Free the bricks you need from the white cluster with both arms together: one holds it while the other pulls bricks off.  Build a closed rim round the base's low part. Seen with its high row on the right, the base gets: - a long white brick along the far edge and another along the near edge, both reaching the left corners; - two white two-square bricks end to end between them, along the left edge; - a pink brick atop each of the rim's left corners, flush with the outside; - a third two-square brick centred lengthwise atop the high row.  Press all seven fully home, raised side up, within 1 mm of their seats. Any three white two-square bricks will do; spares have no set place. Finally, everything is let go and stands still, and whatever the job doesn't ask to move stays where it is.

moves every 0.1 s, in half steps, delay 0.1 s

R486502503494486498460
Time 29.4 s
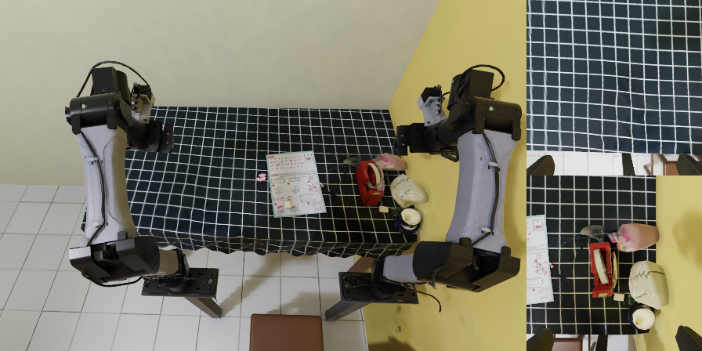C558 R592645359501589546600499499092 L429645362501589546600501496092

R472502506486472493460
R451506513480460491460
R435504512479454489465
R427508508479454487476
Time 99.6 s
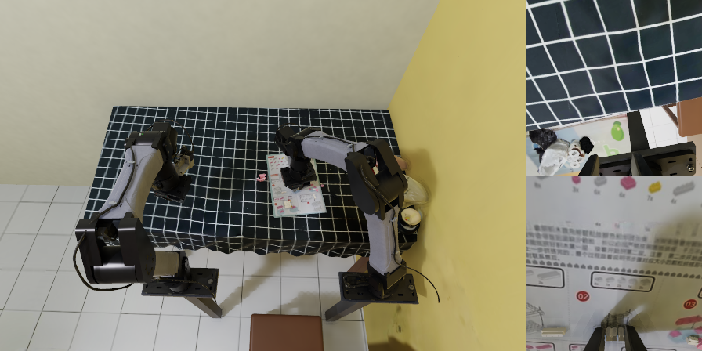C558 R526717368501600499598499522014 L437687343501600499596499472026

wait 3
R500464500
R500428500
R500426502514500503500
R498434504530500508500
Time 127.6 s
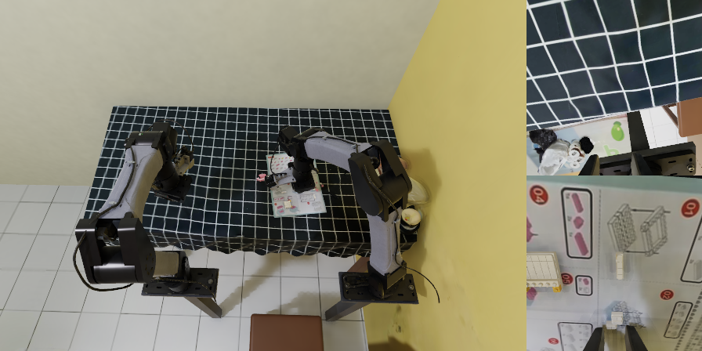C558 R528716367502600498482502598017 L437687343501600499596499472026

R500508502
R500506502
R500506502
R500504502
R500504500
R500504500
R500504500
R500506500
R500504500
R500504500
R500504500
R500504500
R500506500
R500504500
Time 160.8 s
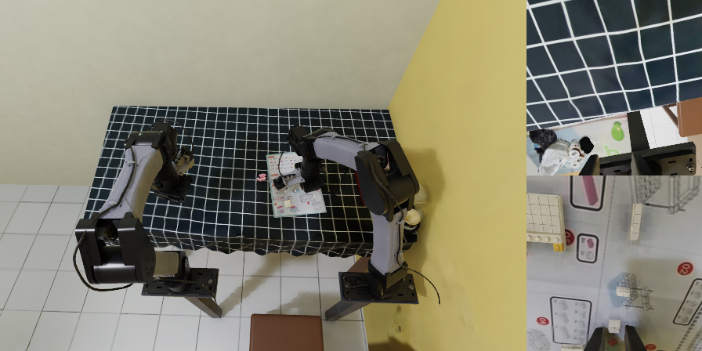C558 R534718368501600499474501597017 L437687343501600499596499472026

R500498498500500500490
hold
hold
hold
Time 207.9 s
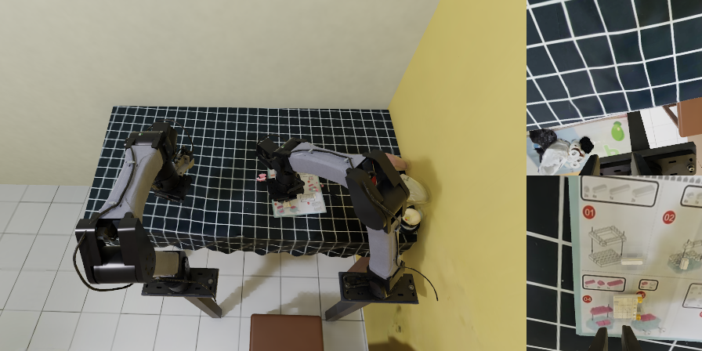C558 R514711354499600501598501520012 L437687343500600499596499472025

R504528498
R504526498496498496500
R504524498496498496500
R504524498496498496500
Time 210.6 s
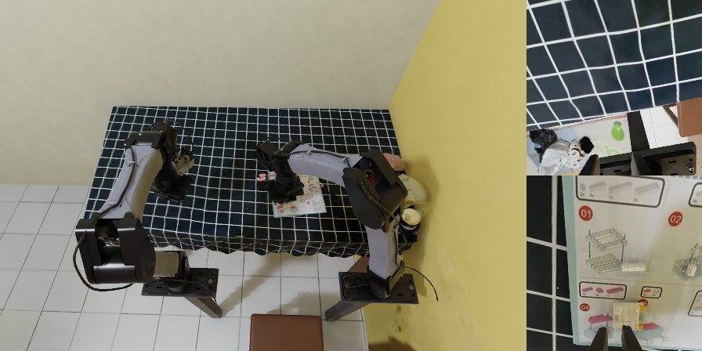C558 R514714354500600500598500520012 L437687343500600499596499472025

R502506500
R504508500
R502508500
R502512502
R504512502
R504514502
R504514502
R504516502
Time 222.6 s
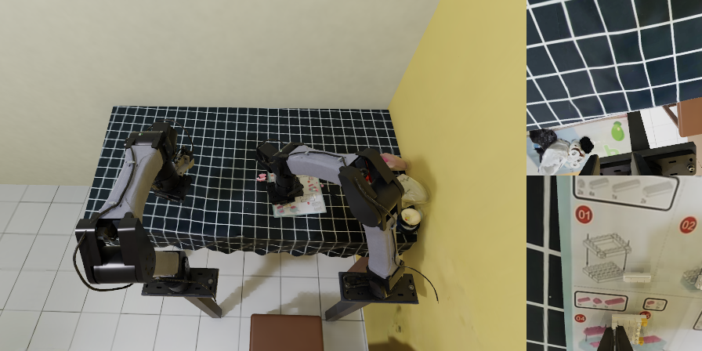C558 R514717354500600499597500524003 L437687343500600499596499472025

R504510494498522496500
R504510494498522496500
R504510494498516496500
R504510494498502496500
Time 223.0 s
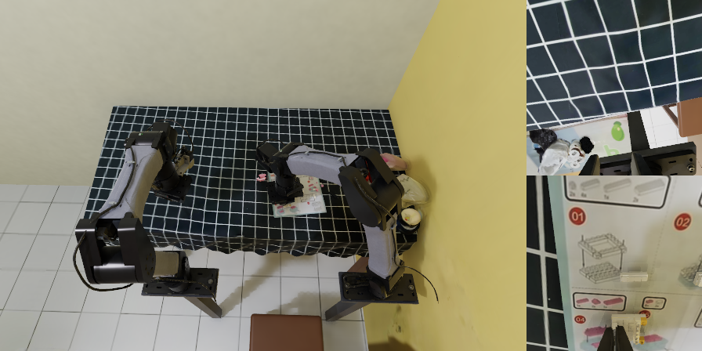C558 R514717354500600499598500518003 L437687343500600499596499472025

R504510494498492496500
R504510494498492496500
R504510494498492496500
R504510494498494496500
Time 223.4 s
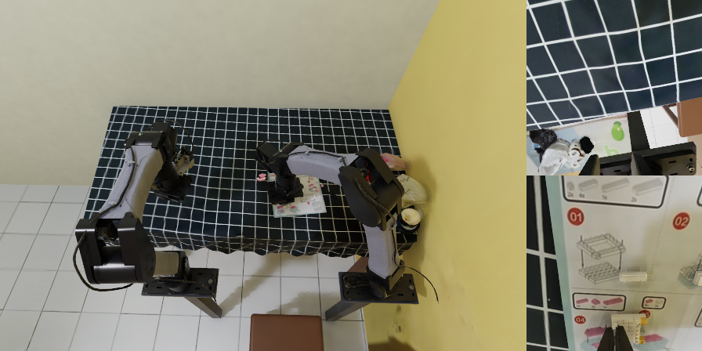C558 R514717354500600499598500518003 L437687343500600499596499472025

R504510494498496496500
R504510494
R504510494
R504510494
R504510494
R498496502502496500500
R494484508506496504500
R494484506506496504510
R494484506506496502510
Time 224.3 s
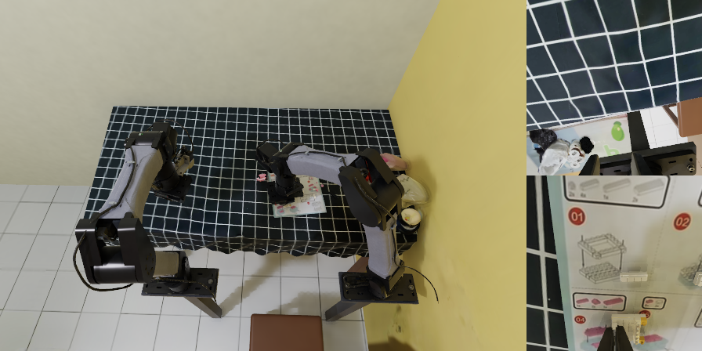C558 R514717354500600499598500519005 L437687343500600499596499472025

R496484506504496502506
R500484506506496500500
R500484506506496500500
R500484506506496500500
R500450506506496500500
R500418506506496500500
R500418504
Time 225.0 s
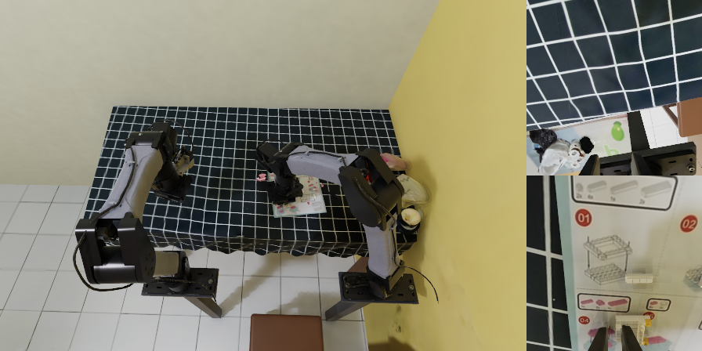C558 R514716354499600498598501519012 L437687343500600499596499472025

R498424508506498502500
R500438504506498502500
R500448504506498502500
R498450506508498502500
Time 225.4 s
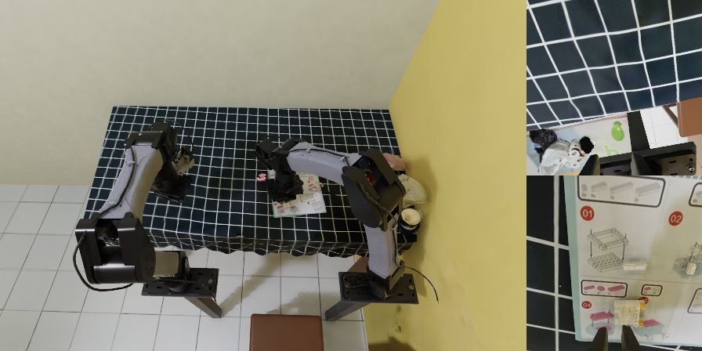C558 R514713354500600498598500520012 L437687343500600499596499472025

R496450508508498504500
R496450508508498504500
R496450508508498504500
R496450508508498504500
R496450508508498504500
R496454508508498504500
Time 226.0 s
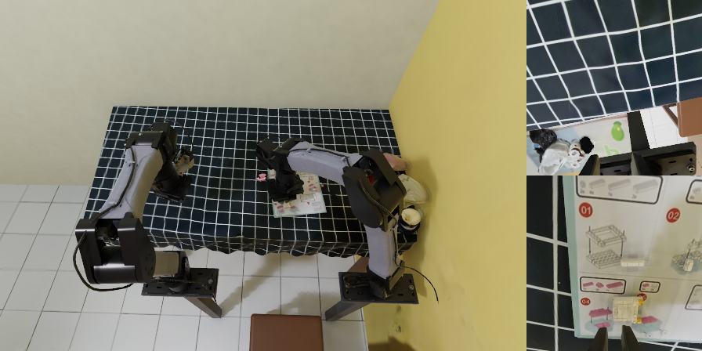C558 R514711354500600498598500520012 L437687343500600499596499472025

R496468506506498502500
R500488502
hold
hold
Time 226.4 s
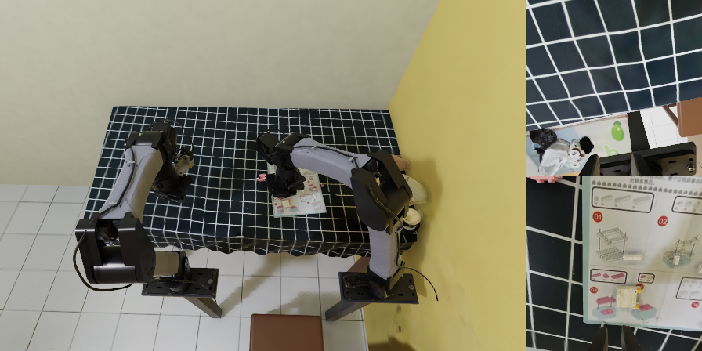C558 R513706355498600501598502520012 L437687343500600499596499472025

hold
hold
hold
R500502500500484498487
R500504500500468498487
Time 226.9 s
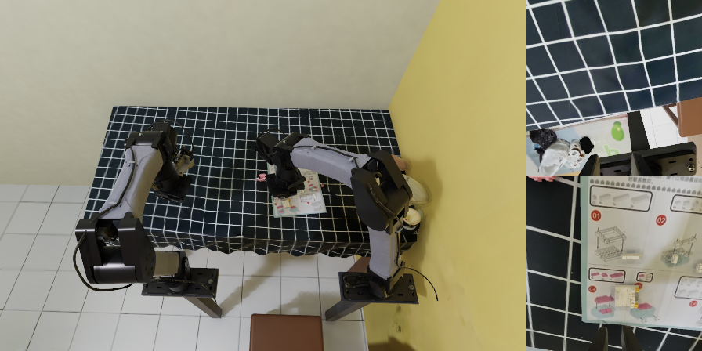C558 R514706355498600501598501521007 L437687343500600499596499472025

R500504500500454498500
R500504500498448498500
R500504498498444498500
R500506498498442498500
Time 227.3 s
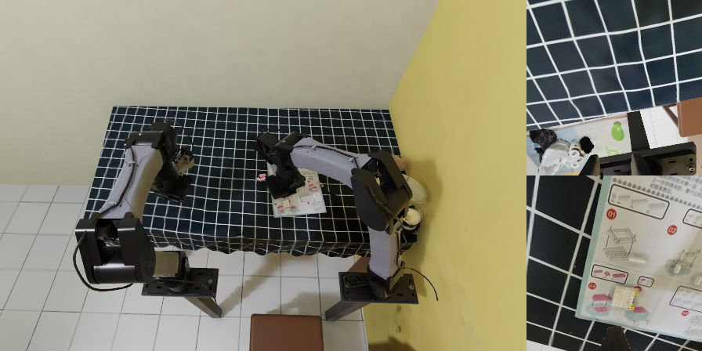C558 R514706355499600501591501540000 L437687343500600499596499472025

R502508496498440498500
R502510496498440498500
R502510496498440498500
R502510496498440498500
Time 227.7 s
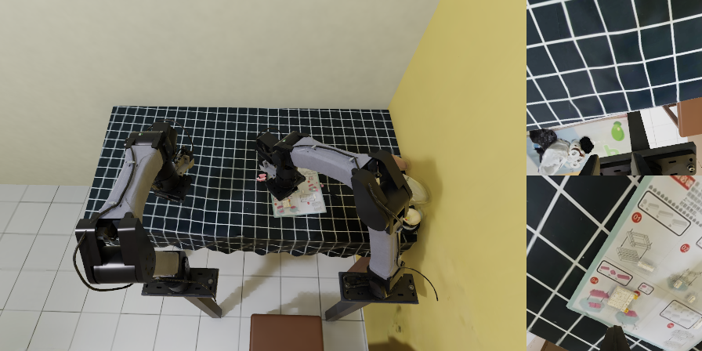C558 R514705355499600501576500565000 L437687343500600499596499472025

R502510496496440498500
R502512496496440498500
R502512496496442498500
R502512496496442498500
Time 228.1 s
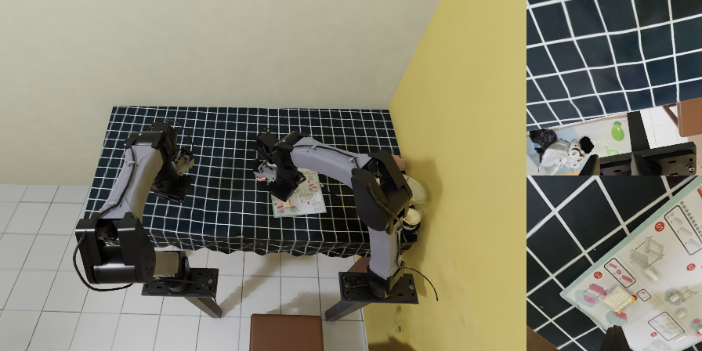C558 R514705355499600501555500584000 L437687343500600499596499472025

R502514496496442498500
R502516496496442498500
R502516496496440498500
R502518496496440496500
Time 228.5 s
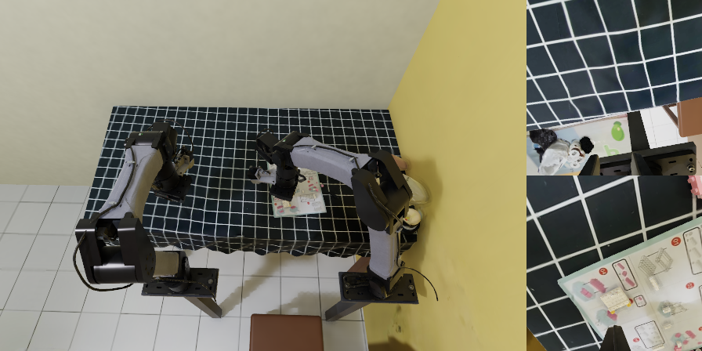C558 R514705355499600501529500596000 L437687343500600499596499472025

R502520496496440496500
R502522496496442496500
R502528494494446498500
R502534494494450498500
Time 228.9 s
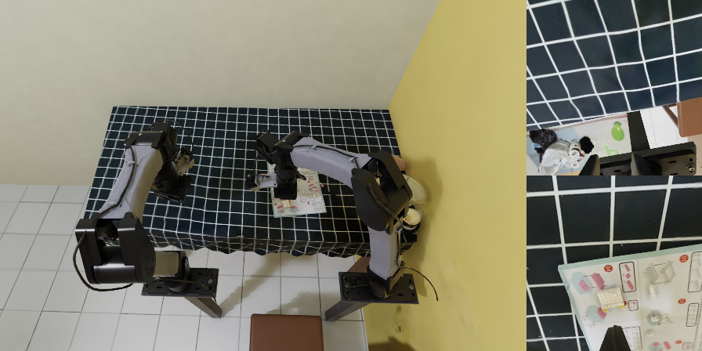C558 R514705355500600501501499600000 L437687343500600499596499472025

R502536494494458498500
R502536494494472498500
R502536494494486498500
R502536494494494498500
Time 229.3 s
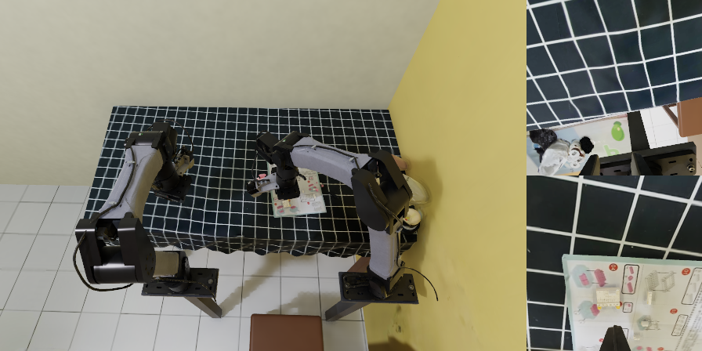C558 R514705355500600501482499598000 L437687343500600499596499472025

R502536494494498498500
R502536494494498498500
R502536494494500498500
R502534494494500498500
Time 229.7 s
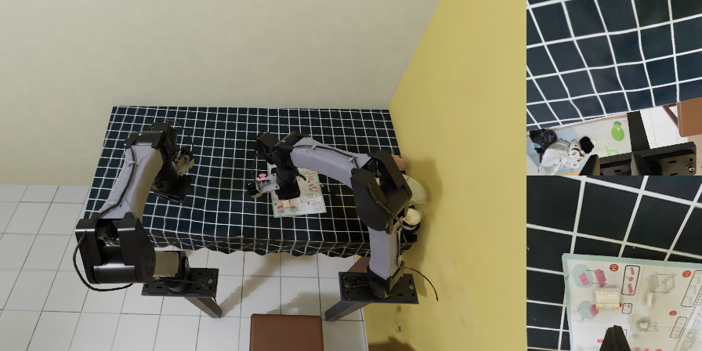C558 R514706355500600501480499598000 L437687343500600499596499472025

R502530494
R502528494
R502528494
R502526494
R502526494
R502526494
R502526494
R502526494
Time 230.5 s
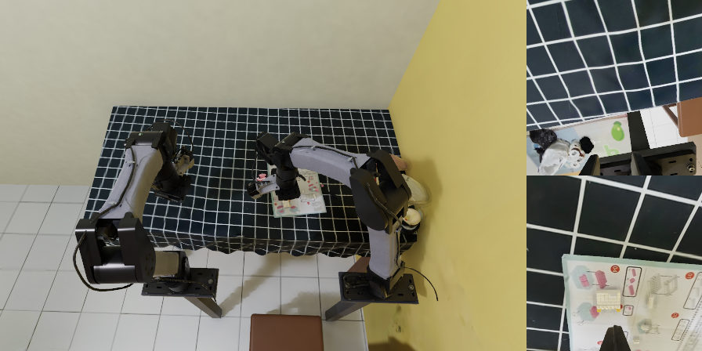C558 R514707355500600501479499598000 L437687343500600499596499472025

R502524496
R500514498
R498506500
hold
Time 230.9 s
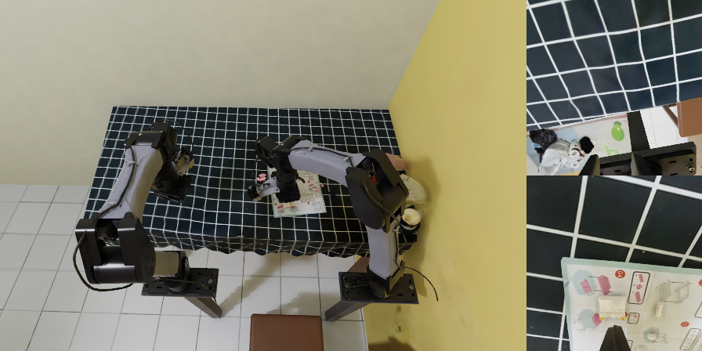C558 R515710355502600499479501598000 L437687343500600499596499472025

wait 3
R498506498
R498512498
R498516498
R496518498
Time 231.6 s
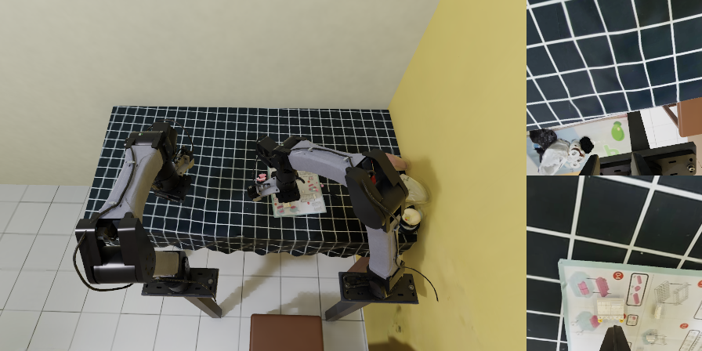C558 R515711355502600500480501598000 L437687343500600499596499472025

R496516500
R494514500
R494512500
R496510500
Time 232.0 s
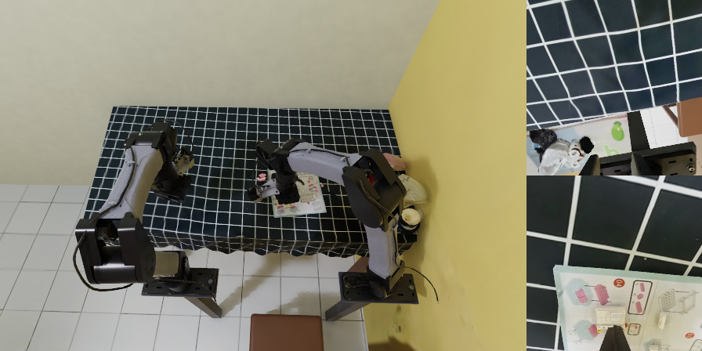C558 R515713355502600499480501598000 L437687343500600499596499472025

R496508498
R496508498
R496506498
R496504498
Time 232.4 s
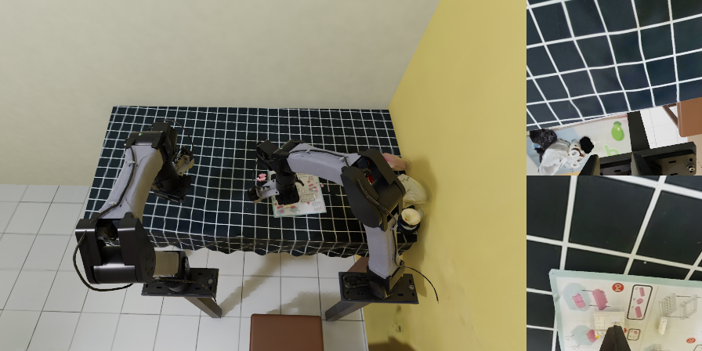C558 R515714355502600500480501598000 L437687343500600499596499472025

R498502498
hold
R498502498
hold
hold
R498502498
hold
hold
R498500496
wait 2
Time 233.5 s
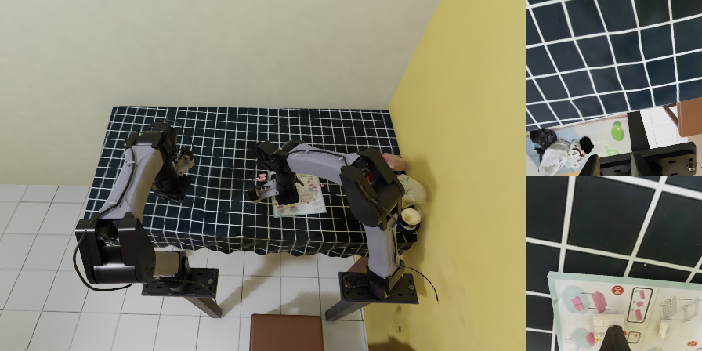C558 R515715355502600499480501598000 L437687343500600499596499472025

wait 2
R498500500
hold
R498502500
hold
R498504500
R498504500
R498506500
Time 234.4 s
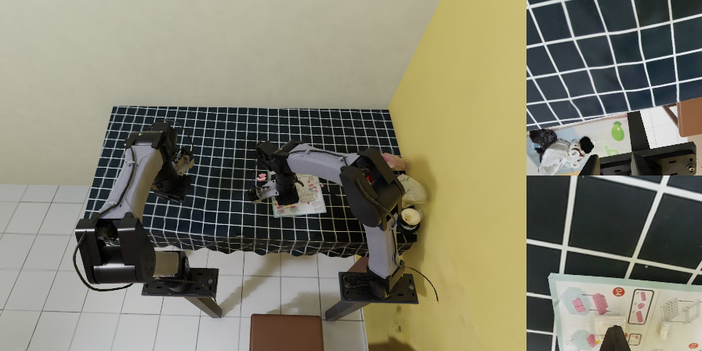C558 R514715355501600499480501598000 L437687343500600499596499472025

R498506500
R500506498
R500504498
hold
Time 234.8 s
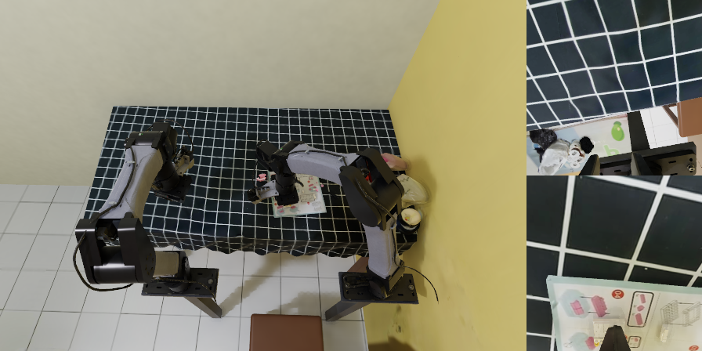C558 R514716355501600499480501598000 L437687343500600499596499472025

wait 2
R502506496
R504510494498500498500
R506514492496500496500
R509518490494500496500
R509522488494500494500
R513526485492500492500
R513526485492500494500
R513526485492500494500
R511526485492500494500
R511526485492500492500
R513526487492500494500
R511526487492500494500
R511526485492500494500
R513526485492500494500
R515530483490500491500
R517536481489500489500
R517538479489500489500
R521542475487500487500
R524548473485500487500
R526550471485500485500
R524550471485500485500
R526550471485500485500
R526550471485500485500
R524550471485500485500
R526550471485500485500
R526550471485500485500
R526550471485500485500
R526550471485500485500
R528554468483500485500
R530560466483500483500
R532562464481500483500
R534566462479500481500
R536570458479500481500
R539572456477500479500
R536572458479500479500
R536570460479500481500
R536570460479500481500
R536570460479500481500
R536570460479500481500
R536570460479500481500
R536570460479500481500
R536570460479500481500
R539576456477500479500
R543582452475500477500
R545586449473500474500
R549586447473500474500
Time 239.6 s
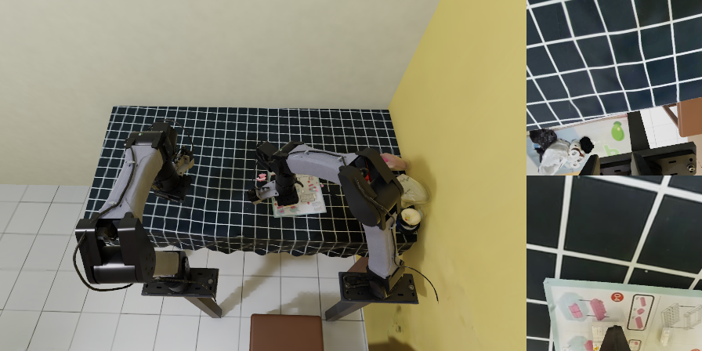C558 R514716355501600499480501598000 L437687343500600499596499472025

R551590443472500472500
R554594441470500472500
R556594439470500472500
R554590441472500472500
R554588441472500472500
R554588441472500472500
R554588441472500472500
R554588441472500472500
R554588441472500472500
R554588441472500472500
R554588441472500472500
R539564456479500481500
R524540471487500487500
R515524483490500491500
R504508492496500496500
R502498496500500498500
R496486502502500502500
R496486502
R496488502
R496488502
R496488502
R496488502
R496488502
R496488502
R496488502
R494482506504500504500
R491478510506500504500
R491478510506500504514
R491478510506500504513
R491478510506500504510
R491480510506500504500
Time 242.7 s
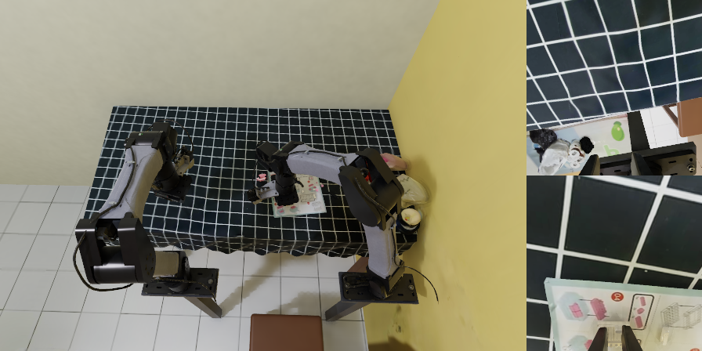C558 R514716355501600499480501598012 L437687343500600499596499472025

R491480510506500504500
R491480510506500504500
R494450508
R496420506504500502500
R496422504
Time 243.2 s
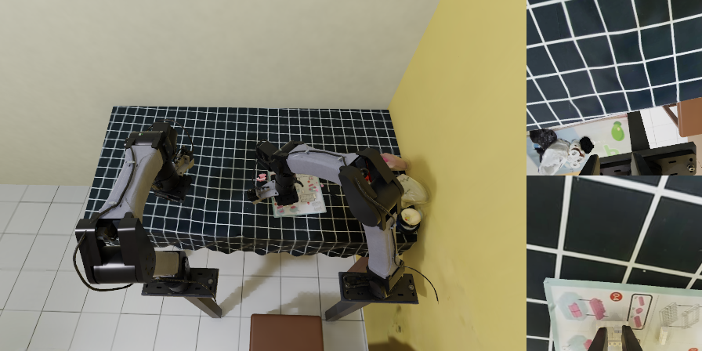C558 R514715355500600500480500598012 L437687343500600499596499472025

R502438498
R511466489
R513482487
R509482490
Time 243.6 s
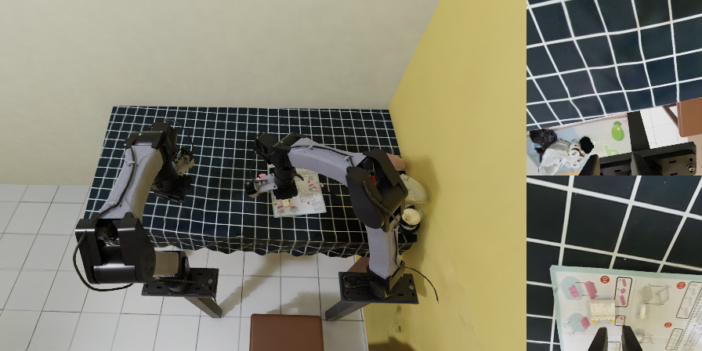C558 R512708357498600502480498598012 L437687343500600499596499472025

R506482492
R504482496
R502482498
R502482500
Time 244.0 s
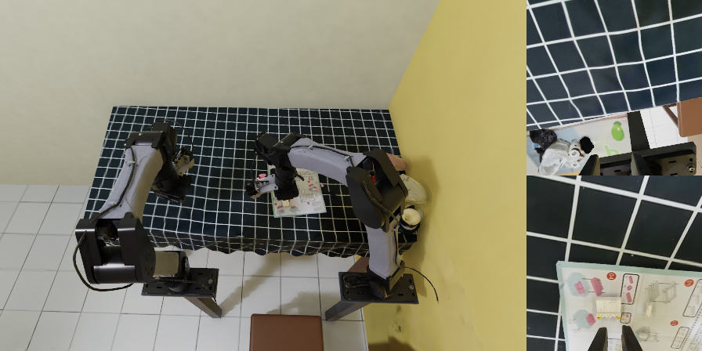C558 R513708356500600500480500598012 L437687343500600499596499472025

R502484502
R502484502
R500486502
R500486502
R500486502
R500486502
R500486502
R500486502
R500486502
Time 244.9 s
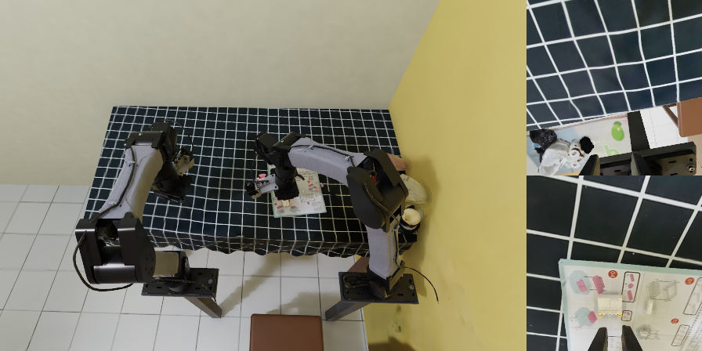C558 R514707356500600500480500598012 L437687343500600499596499472025

R500492500
hold
hold
hold
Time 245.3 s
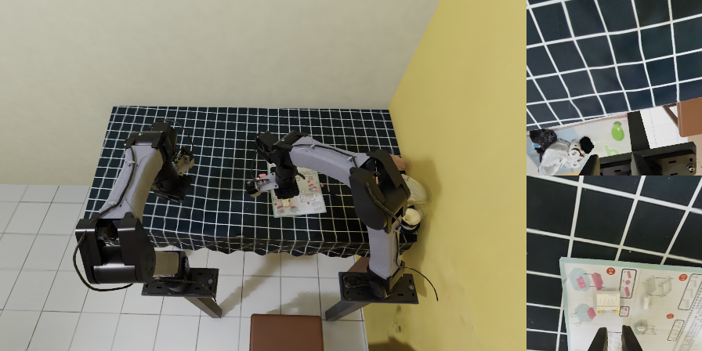C558 R513706356499600501480499598012 L437687343500600499596499472025

hold
R506498502500516500500
R508494504498532500500
R512492507498546500500
R516492509500556500500
R519494511500560500500
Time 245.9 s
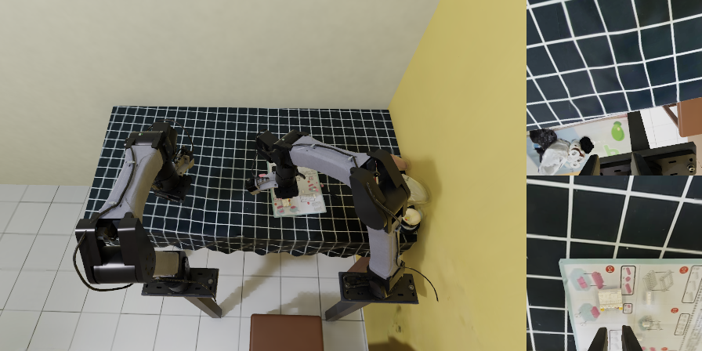C558 R514705356500600500492500600012 L437687343500600499596499472025

R523494513500562500500
R525496513498562500500
R527500514498564498500
R527500512498562498500
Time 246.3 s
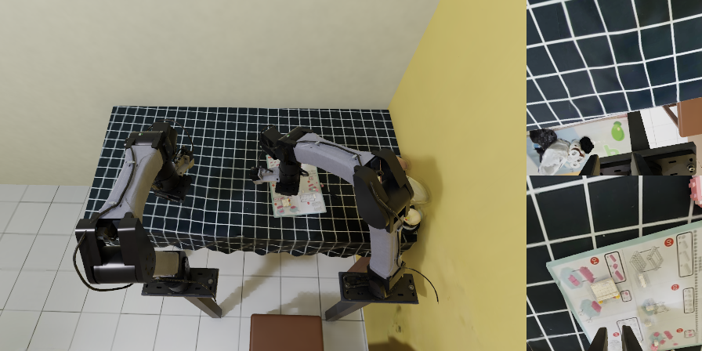C558 R517704358499600500520500598012 L437687343500600499596499472025

R525502511500562500500
R527502512500562500500
R529504512500564500500
R529508512498564498500
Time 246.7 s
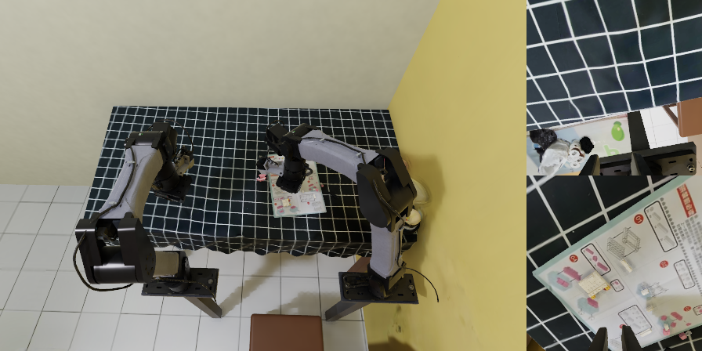C558 R520703360499600501547500589012 L437687343500600499596499472025

R532514508496562498500
R532518508496562498500
R534520506496562498500
R534522506496562498500
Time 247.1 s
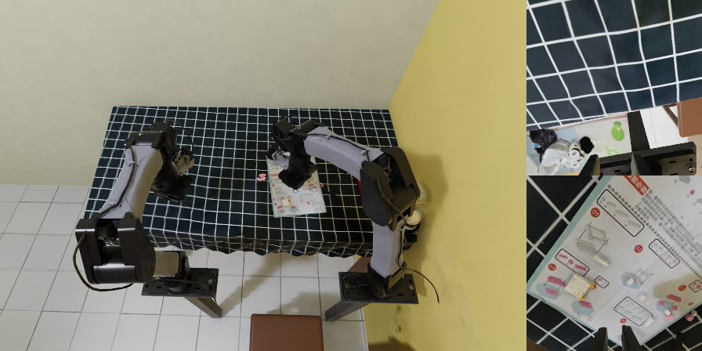C558 R523703363499600501570500571012 L437687343500600499596499472025

R534524506496562498500
R532524508496562498500
R530526508496560498500
R522526503498546498500
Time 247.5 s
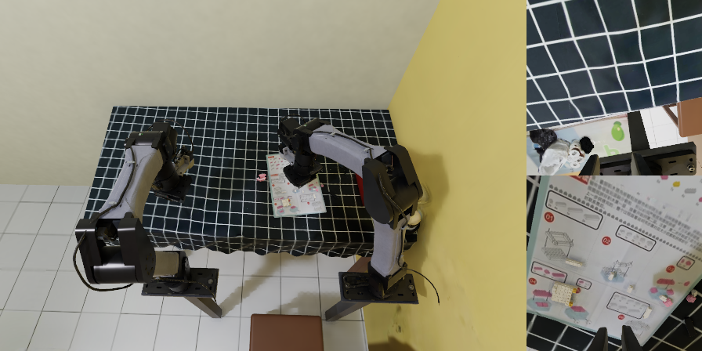C558 R528704364500600500587500549012 L437687343500600499596499472025

R516530501498534498500
R514534501498526498500
R512534507500524500500
R514538509500524500500
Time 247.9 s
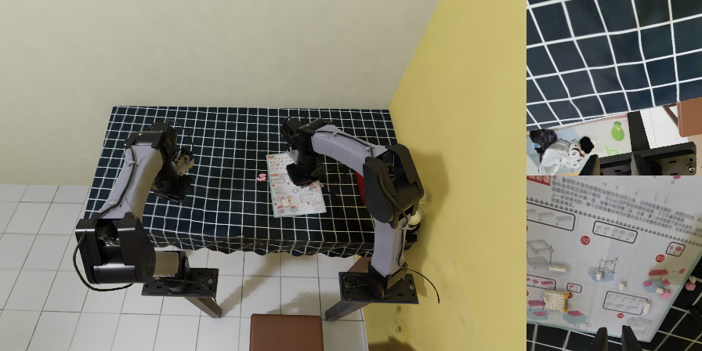C558 R530705364501600499594500535012 L437687343500600499596499472025

R512540509500522500500
R510538509500520500500
R506534506500514500500
R504532506500510500500
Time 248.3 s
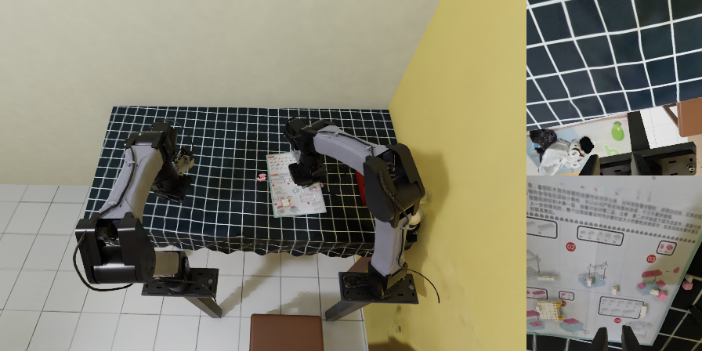C558 R531707365501600499596500527012 L437687343500600499596499472025

R504532504500508500500
R504532502498506500500
R506530502
R506530502
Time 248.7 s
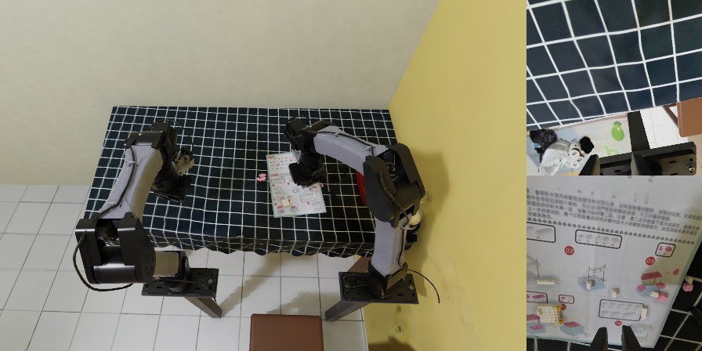C558 R531707365500600500597500525012 L437687343500600499596499472025

R504530502
R504530500
R502530500
R502530500
R502530500
R502530500
R502530500
R502526500
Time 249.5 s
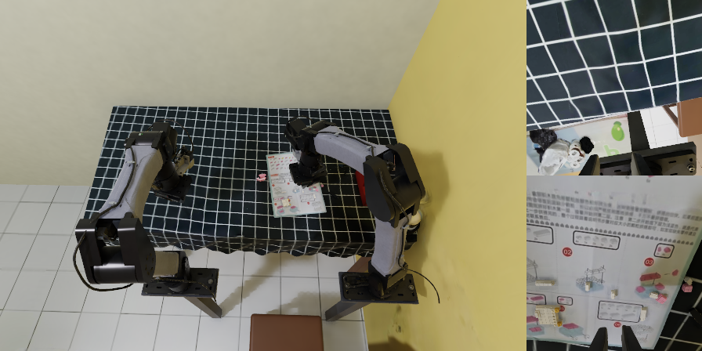C558 R532708365500600500597500524012 L437687343500600499596499472025

R502520502
R502516502
R502516500
R502516498
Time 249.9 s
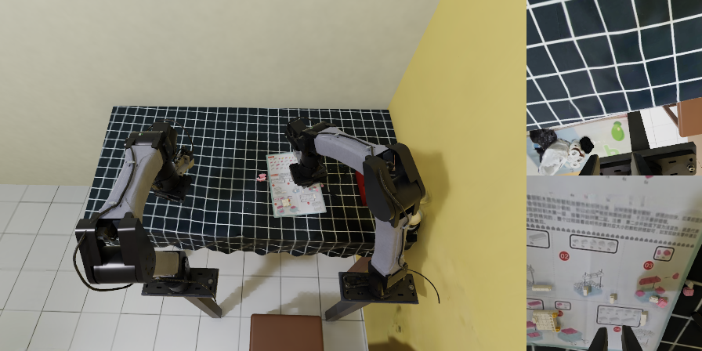C558 R532709366500600500597500523012 L437687343500600499596499472025

R500516498
R500514496
R500510496
R500510496
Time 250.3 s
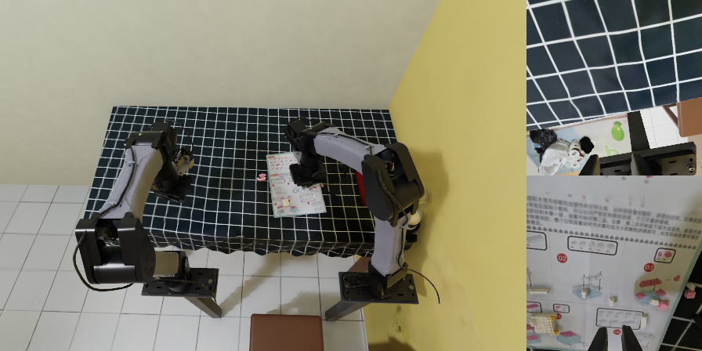C558 R532710366500600500597500523012 L437687343500600499596499472025

R500508496
R500508496
R500508496
R500516496498502498500
R500522494498504498500
R498526494498506498500
R498526494498508498500
R496524496498508498500
R496524496498508498500
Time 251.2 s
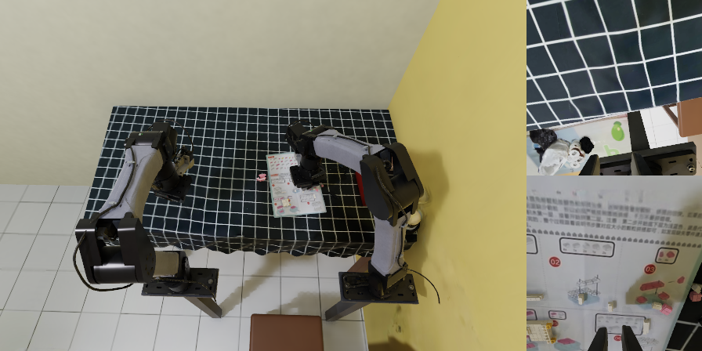C558 R532712365500600500598500519012 L437687343500600499596499472025

R496522496
R496520496
R498518496
R498516498
